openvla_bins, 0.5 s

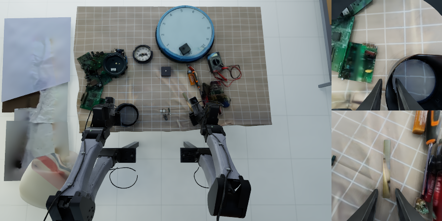R 159 2 814, -23 -36 90, 89 -46 4, 39. L -277 19 790, -3 -31 95, 100 1 3, 30. Camera 823, 0 -11 -99

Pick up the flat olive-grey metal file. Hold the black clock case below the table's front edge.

128 127 128 129 127 127 0 128 128 128 129 128 128 0
